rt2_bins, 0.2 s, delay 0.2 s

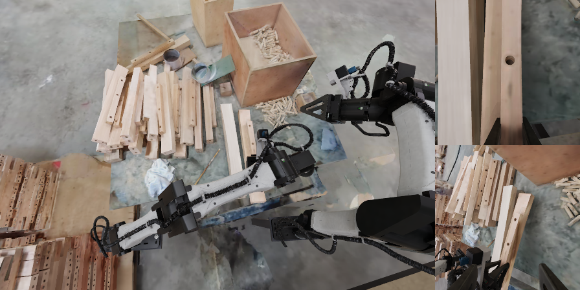R 335 -285 267, 39 68 -61, 22 -72 -66, 60. L 233 -149 106, 48 3 -88, 2 -100 -3, 19. Camera 57 12 735, 36 -4 -93, -5 -100 2

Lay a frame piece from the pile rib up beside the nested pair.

0 128 128 128 128 128 128 91 128 126 120 129 128 128 255
